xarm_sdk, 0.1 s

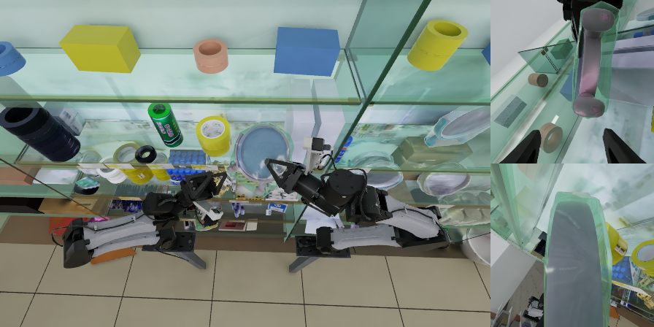R 112 -75 465, 62 78 -3, 49 -43 -76, 23. L 101 77 402, 26 -75 61, 43 -47 -77, 62. Camera -198 -26 971, 52 3 -86, 4 -100 -2
right.set_servo_cartesian([112.2, -75.0, 465.3, -92.6, -40.5, -37.0])
right.set_gripper_position(214)
left.set_servo_cartesian([101.0, 77.1, 402.5, -51.8, 11.5, -152.3])
left.set_gripper_position(570)

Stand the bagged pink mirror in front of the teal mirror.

right.set_servo_cartesian([103.3, -106.6, 473.2, -94.2, -46.2, -31.0])
right.set_gripper_position(0)
left.set_servo_cartesian([105.0, 68.7, 382.0, -55.7, 11.7, -153.6])
